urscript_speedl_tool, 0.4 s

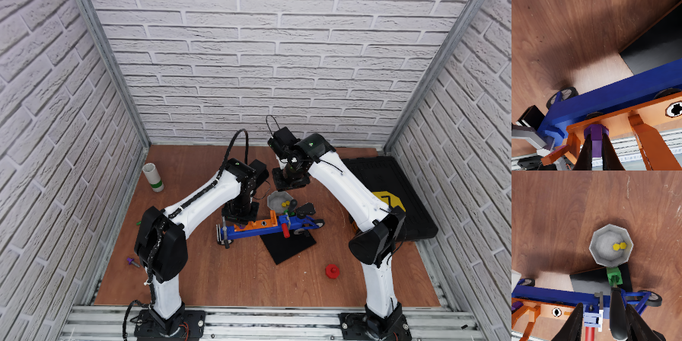R 107 669 477, -9 96 28, 97 2 24, 39. L -32 746 379, 1 100 -6, 98 -2 -21, 8. Camera 891, 1 78 63, 100 -2 0

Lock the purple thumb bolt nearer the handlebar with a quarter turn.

speedl(in_tool([-0.006, 0.031, -0.029, 0.00, 0.07, 0.00]), a=5) # right
rq_move(150) # right
speedl(in_tool([0.001, -0.002, 0.000, 0.01, 0.01, 0.13]), a=5) # left
rq_move(255) # left
